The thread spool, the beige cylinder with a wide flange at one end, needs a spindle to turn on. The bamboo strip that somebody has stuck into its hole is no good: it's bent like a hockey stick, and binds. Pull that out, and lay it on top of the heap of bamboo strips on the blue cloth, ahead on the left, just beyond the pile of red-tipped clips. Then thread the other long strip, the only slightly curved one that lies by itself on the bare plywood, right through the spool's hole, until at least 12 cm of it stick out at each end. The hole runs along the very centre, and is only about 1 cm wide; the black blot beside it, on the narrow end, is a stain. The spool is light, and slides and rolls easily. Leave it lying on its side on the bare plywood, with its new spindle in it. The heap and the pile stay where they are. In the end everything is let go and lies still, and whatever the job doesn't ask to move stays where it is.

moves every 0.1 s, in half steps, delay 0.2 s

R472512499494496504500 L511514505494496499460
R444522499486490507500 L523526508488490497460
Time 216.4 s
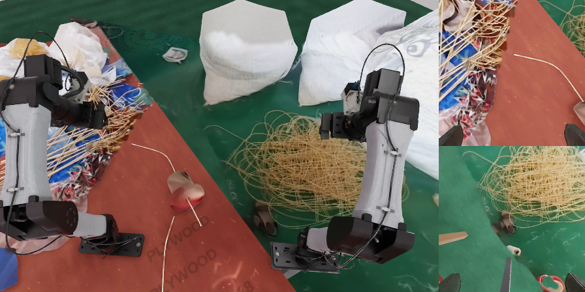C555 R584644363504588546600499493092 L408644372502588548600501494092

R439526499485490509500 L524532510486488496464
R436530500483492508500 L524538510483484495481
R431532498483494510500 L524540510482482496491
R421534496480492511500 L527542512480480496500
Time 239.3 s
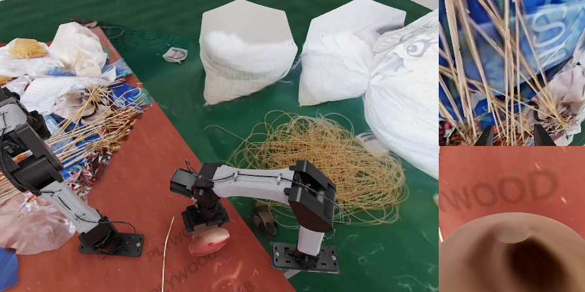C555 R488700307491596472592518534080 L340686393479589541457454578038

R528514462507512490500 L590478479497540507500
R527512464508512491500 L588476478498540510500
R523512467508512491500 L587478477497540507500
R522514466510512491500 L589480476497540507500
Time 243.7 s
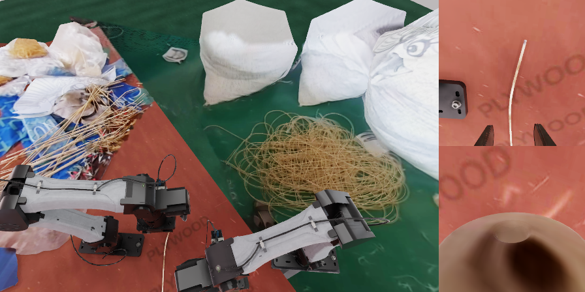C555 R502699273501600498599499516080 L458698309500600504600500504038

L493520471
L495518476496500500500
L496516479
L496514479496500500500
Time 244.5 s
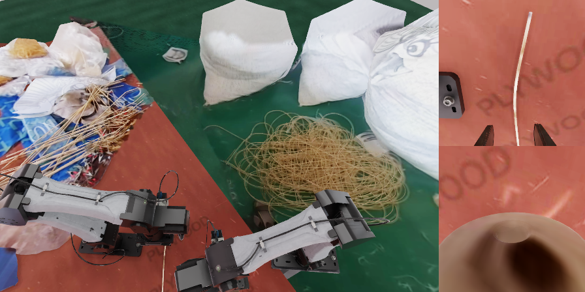C555 R502699273501600498599499516080 L458703302499600503600501499038

L497504492
L499504493
L499504493
L499502493
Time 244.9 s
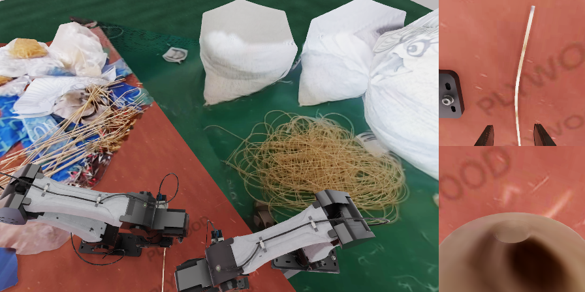C555 R502699273501600498599499516080 L457704301499600503600501499038

L498502495
hold
hold
hold
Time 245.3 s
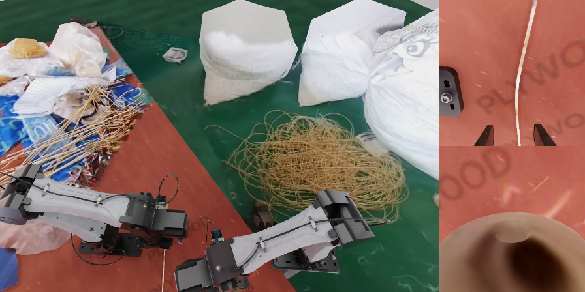C555 R502699273501600498599499516080 L457704301499600501600501500038

hold
L504518480500498500500
L506534461500494500500
L500530470499492502500
L496530474500488504500
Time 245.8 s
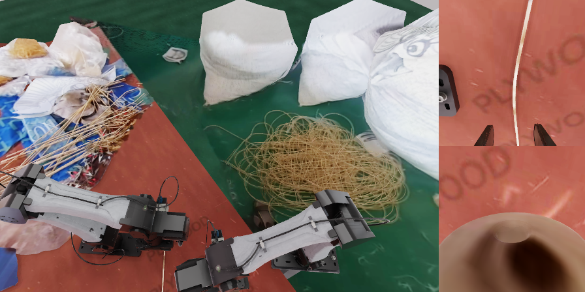C555 R502699273501600498599499516080 L458706298500600501600500499038

L502530475501488503500
L501532472501490503500
L497522481501490503500
L497520492501492503500
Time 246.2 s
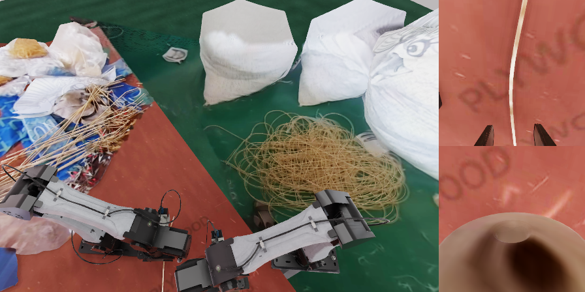C555 R502699273501600498599499516080 L459712293500600501600500501038

L498520499502494501500
L497522501
L497520501
L497516501
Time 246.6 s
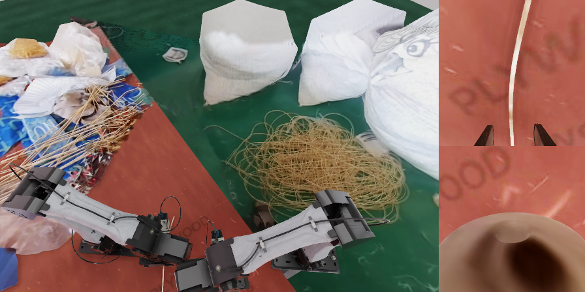C555 R502699273501600498599499516080 L459715291499600501600500504038

L497514503
L498516504
L498514504
L497508503
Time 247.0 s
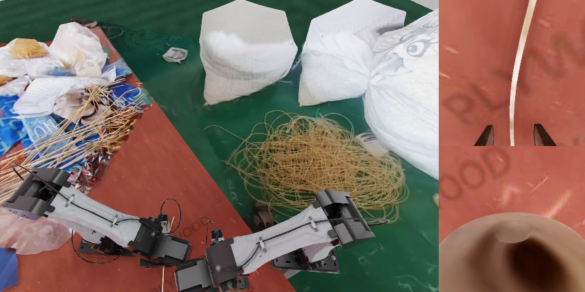C555 R502699273501600498599499516080 L459718291499600501600500505038

L498504504
L498504504
L497504503
L497504503
L498504504
L498504504
L498504504
L497504503
L498504504
L498504504
L497504503
L498504504
L498502504501500503480
L497500503501500503480
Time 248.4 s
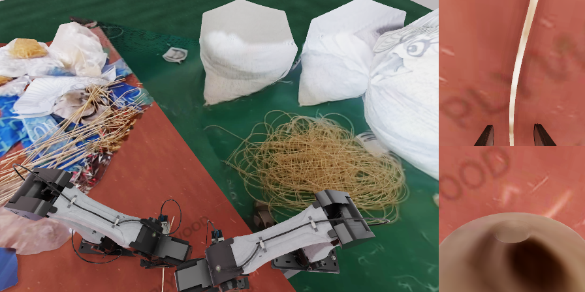C555 R502699273501600498599499516080 L459719291499600501600501505038

L497500503501500503473
L497500503501500503482
hold
hold
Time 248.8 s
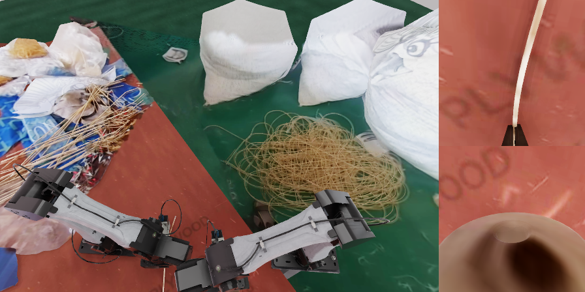C555 R502699273501600498599499516080 L459719291499600501600500505003

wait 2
L497478512
L499456522
L505444544499500497499
L526438560498500486499
